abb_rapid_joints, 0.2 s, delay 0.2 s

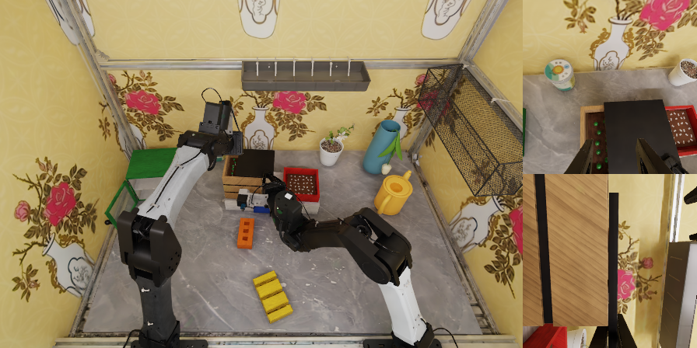R joints 44 125 70 55 28 -89, 473 45 177, 96 28 0, 0 -1 100, 6. L joints -18 112 113 -42 -1 -11, 521 146 276, 72 -21 -66, -16 -98 13, 37. Camera -130 61 894, 65 0 -76, 0 -100 0
T_ROB_R: MoveAbsJ [44.2,124.8,69.9,55.1,28.3,-89.4], vmax, fine, tool0;
T_ROB_R: g_MoveTo 5.9;
T_ROB_L: MoveAbsJ [-17.5,111.7,112.8,-42.1,-1.0,-10.9], vmax, fine, tool0;
T_ROB_L: g_MoveTo 37.3;

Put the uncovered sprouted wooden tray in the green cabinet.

T_ROB_R: MoveAbsJ [44.1,119.0,71.2,47.2,28.3,-89.0], vmax, fine, tool0;
T_ROB_R: g_MoveTo 0.0;
T_ROB_L: g_MoveTo 36.9;
